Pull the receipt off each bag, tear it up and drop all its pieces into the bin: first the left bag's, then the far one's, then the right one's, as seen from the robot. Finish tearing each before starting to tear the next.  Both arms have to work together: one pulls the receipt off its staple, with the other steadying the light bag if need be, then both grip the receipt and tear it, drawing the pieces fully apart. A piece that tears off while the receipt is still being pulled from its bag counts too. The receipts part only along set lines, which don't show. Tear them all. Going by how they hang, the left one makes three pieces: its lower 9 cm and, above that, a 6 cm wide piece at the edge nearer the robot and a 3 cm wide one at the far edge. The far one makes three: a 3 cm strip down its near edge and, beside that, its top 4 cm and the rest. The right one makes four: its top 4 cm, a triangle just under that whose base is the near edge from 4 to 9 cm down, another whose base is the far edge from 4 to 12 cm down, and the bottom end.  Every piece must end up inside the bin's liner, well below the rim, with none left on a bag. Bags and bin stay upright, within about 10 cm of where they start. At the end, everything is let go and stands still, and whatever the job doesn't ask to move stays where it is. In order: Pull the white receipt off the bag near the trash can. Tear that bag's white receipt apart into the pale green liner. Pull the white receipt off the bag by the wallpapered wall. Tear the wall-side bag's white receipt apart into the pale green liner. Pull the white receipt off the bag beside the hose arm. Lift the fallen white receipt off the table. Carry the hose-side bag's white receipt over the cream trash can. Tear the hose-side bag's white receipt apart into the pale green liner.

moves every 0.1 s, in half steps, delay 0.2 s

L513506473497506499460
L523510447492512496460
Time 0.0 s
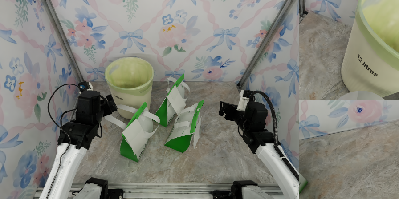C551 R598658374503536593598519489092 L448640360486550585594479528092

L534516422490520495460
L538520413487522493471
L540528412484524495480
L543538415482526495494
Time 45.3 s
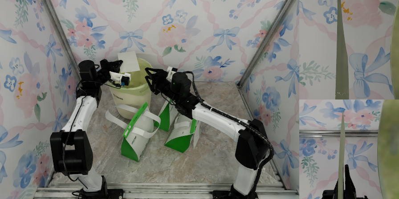C551 R499628397433498574497600501046 L468625411558496581498600507000

R486494483 L499506498
R490494487 L500506500
R493494492 L500506500
R498492494 L500506500
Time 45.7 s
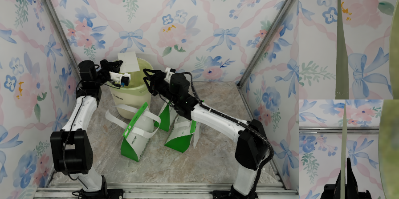C551 R497628395432498573497600501046 L468625411558495581498600507000

R498490494 L500506500
R498490494 L500506500
R498490494
R498492494
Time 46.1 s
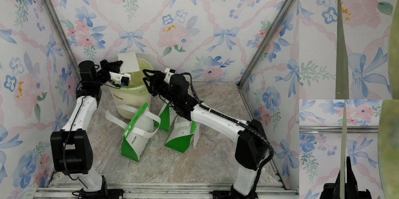C551 R497628395432497574497600501046 L468625411558496581498600506000

R499492496
R499494498
R501494497
R501494497
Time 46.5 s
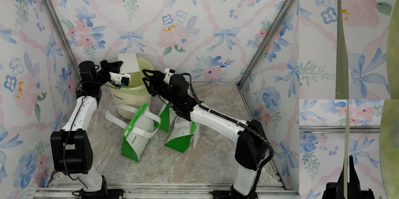C551 R496628395432497574496600501046 L468626411558496581498600506000

R501496497
R501496497
hold
R502496499
hold
R502496499
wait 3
R479510515497498499500
R458522532494498495500
R443516545494498495500
R437522553494498495500
R455522537494500495500
R474514523495500497500
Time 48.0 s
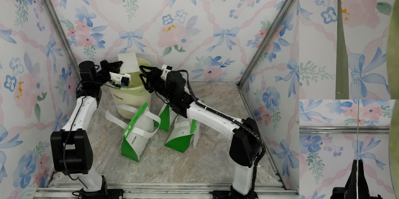C551 R491625399432494573494600503046 L468626411558496581498600506000

R487512510495500497460
R490512509497500497460
R488520510494500495474
R488520510
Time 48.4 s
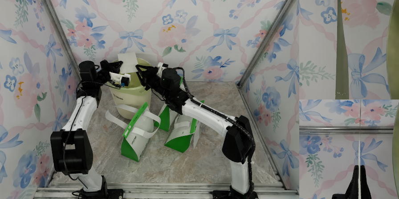C551 R489624401432494573494600503003 L468626411558496581498600506000

R488514510
R490512509
R490512509
R495510506 L500504506498504501500
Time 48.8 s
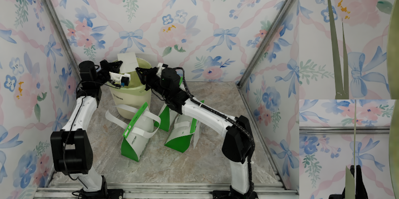C551 R488625401432496573495600501001 L467625411557496582499600506000

R499508503 L495510516
R501508502 L489514526496506501500
R502504499 L483514534496506501500
R503498497 L468508539
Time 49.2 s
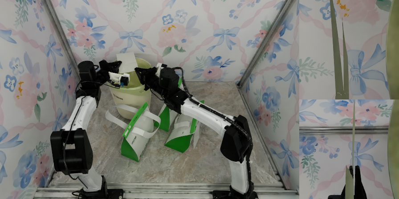C551 R488626402433497574496600500001 L467627412558497581499600505000

R502494493 L454502541
R503496497 L440502542498490501500
R506498500 L427508542496482501500
R504500501502496499500 L428510539496478499500
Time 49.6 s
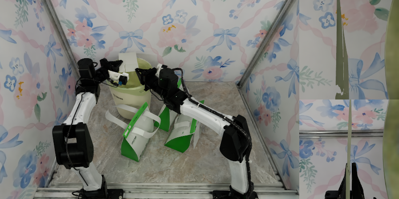C551 R488628403434498575496600500000 L466627415564496577499600505000

R508502506 L456504526496486501500
R511504507 L472492517500490500500
R511504509 L473488515503492501500
R511506509 L469490516503490501500
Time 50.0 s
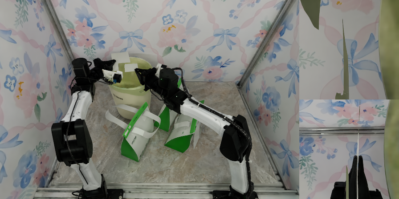C551 R487627402432497573496600500000 L458629419558499582499600502000

R512506513 L467490516503490501500
R515508516501504497500 L469490516503492501500
R515508516 L473490515503492501500
R515508514 L479492513501494502500
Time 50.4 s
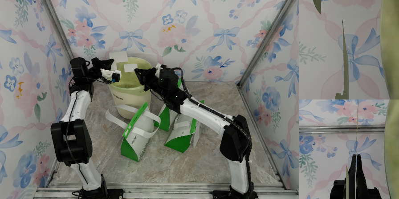C551 R487627402431497573496600500000 L455629420556498583499600503000

R513508515 L485492513
R512508513 L487492512
R512508513 L487494512
R512508513 L487496512
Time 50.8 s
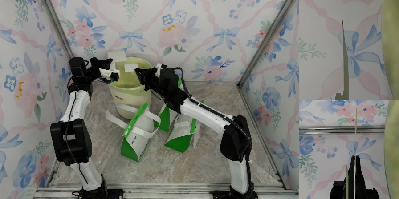C551 R487627402431497573496600500000 L454628420555498583499600503000

R512508513 L488498510
R507508508 L492498507
R503508503 L497498503
R498510501
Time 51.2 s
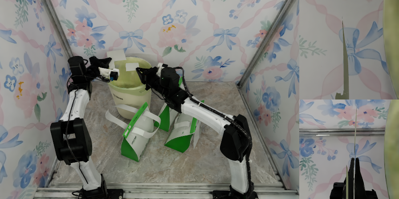C551 R489627404432497574496600501000 L452628421554499584498600503000

R498508501
R498504501
hold
hold
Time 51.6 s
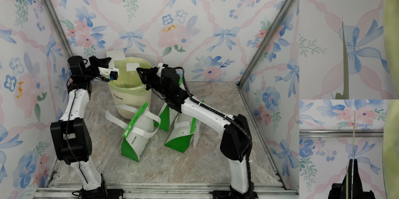C551 R489628404433497574497600501000 L452628421553499585498600503000

hold
hold
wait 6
R499500498500500500540
R499498498500500500540
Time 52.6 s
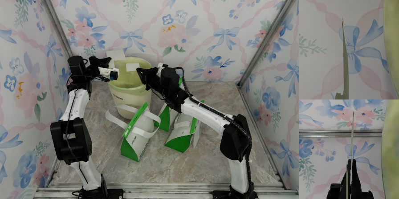C551 R489628404432498574497600501000 L452628421553499585498600503000

R500500500500500500532
R502498499500500500507
hold
hold
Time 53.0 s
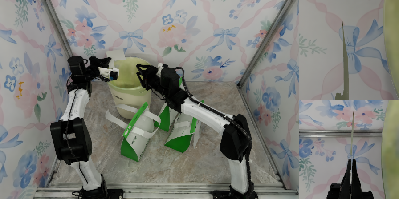C551 R489628404432498574497600501046 L452628421553499585498600503000

hold
hold
R500502500 L516488478504502499500
R499506503497502499500 L535476458508504498500
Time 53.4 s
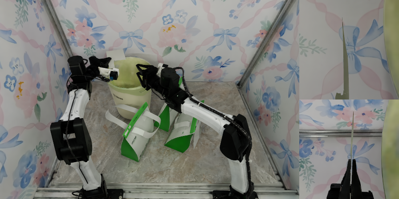C551 R489628404432498574497600501046 L452628421553499585498600503000

R499506503 L551472436510508497500
R499506503 L565462419513510496500
R499504504 L571460413513510496500
R499504504 L569472413511510496500
R499504504 L564492422505506496500
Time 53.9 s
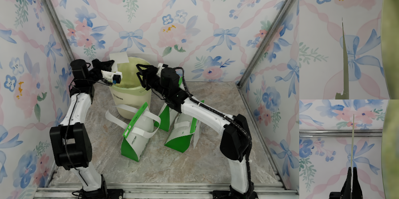C551 R489628404433498574497600500046 L460626413557496582499600505000

L559508427499502496500
R501492502 L550512438
R502486499 L544510445497498497500
R502486499 L525504467497498497500
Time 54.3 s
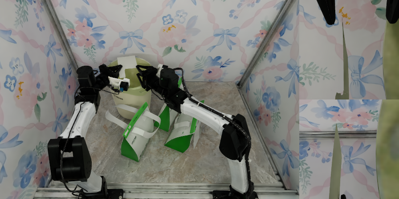C551 R489630405433500574499600499046 L470627402560495580500600506000

R501492497 L514504483
R501496497500500500460 L504506492
R501498497500500500460 L501506491
R502498499500500500475 L503506491
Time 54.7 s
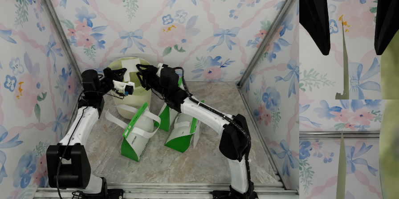C551 R489629405433499574498600499026 L473627400559495581500600506000

L505506490
L505502490
L505502490
L505502490
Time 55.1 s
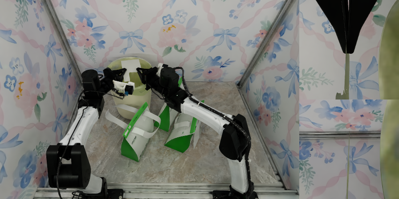C551 R489629405433499574497600499000 L473627400559496581500600505000

R504496499 L500500485499504498500
R508490498504500501500 L495498485
R513490500 L490494482
R515492502 L489494478500508500500
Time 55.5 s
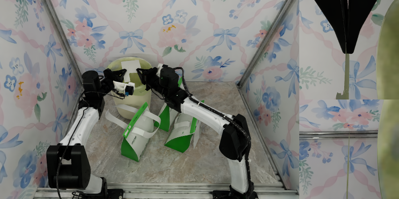C551 R489630405433500574498600498000 L473628400558496582501600504000

R523492507 L482498476497506497500
R533492513 L474500479494506495500
R534490517503506501500 L470502503487500485500
R538488520503510501500 L470500526480496477500
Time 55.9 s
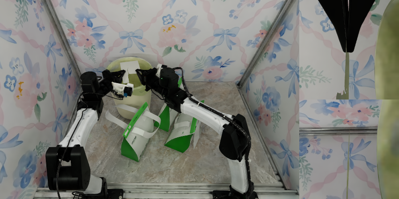C551 R488630404430500572499600498000 L471629398559497581501600504000

R533484517503512503500 L475500539478496476500
R518484505503508503500 L477498547477494474500
R511484501503506503500 L472502544477494474500
R510482499 L474502537478494476500
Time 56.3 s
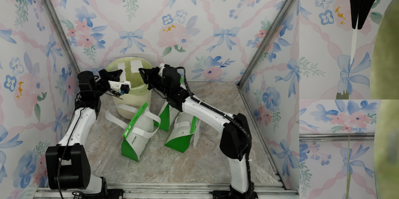C551 R492631407434501575499600498000 L468629402557497582512599495000

R508484498 L474500531483494480500
R508484498 L477494528486494481500
R508482498 L480492523488494483500
R506484500503504503500 L480488523488494483500
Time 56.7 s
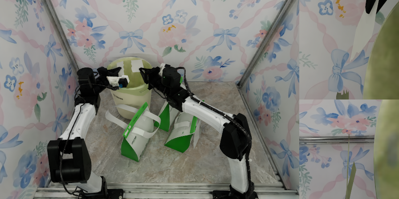C551 R492631408435501576499600498000 L466629405555498583523596487000

R506484498 L479488521491496486500
R506484500503504503500 L481492519466496452500
R507484502503504503500 L482500516442496415500
R505482503503504503500 L486502515423498386500
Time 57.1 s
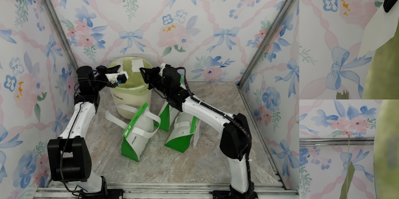C551 R493631408436501577499600498000 L465627406554497584533592482000

R505482503503504503500 L486504515412498370500
R503482501503504503500 L486502515434498403500
R503482501 L485502513458498440500
R503482501 L485502513478498469500
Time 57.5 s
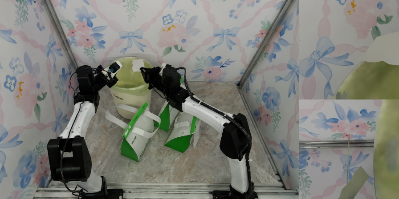C551 R493631409437501578499600498000 L464628407552500585573551455000

R502482499 L485502513490498487500
R499482498 L487502512494496494500
R499484498 L488502514
R499488498 L489502512
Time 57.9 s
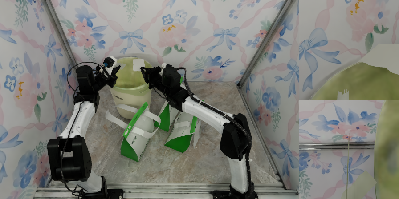C551 R494630409438500579498600499000 L464628407552501585579536451000

R499494498 L492500509
L495498504
hold
hold
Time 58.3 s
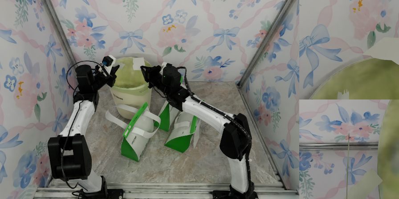C551 R494629409438499579498600499000 L463629408551502586580535452000

hold
hold
hold
hold
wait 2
